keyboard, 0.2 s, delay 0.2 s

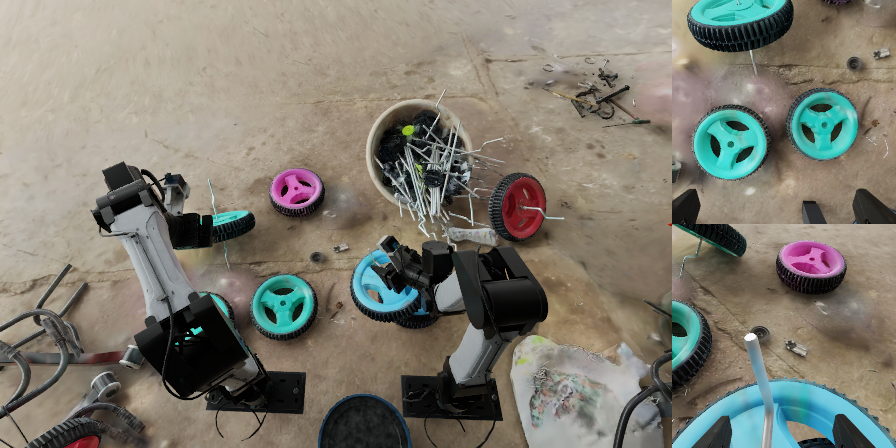R 118 861 437, -61 50 62, 68 -7 73, 59. L -311 666 391, 6 93 35, 100 -8 5, 87. Camera 1089, 0 84 54, 100 1 0

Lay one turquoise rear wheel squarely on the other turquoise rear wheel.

R> d2 r3 s3 L> d8 f28 s5 k2 q2 l1 x1
